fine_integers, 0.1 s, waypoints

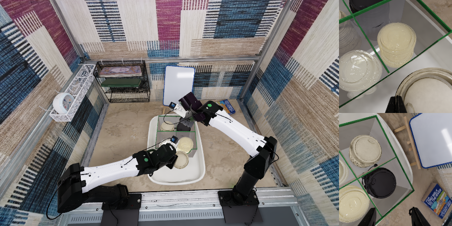R 353 -44 267, 57 19 -80, 75 -51 42, 39. L 192 29 153, 53 -45 -72, -61 -79 4, 3. Camera -138 43 891, 64 0 -77, -3 -100 -2
35347,-4377,26724,24421,14709,9331,3877,19195,2922,15275,25470,-8472,10019,272

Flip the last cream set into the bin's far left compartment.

35060,-4309,28559,25202,14985,9672,3992,21382,1286,21520,23582,-6476,12004,0
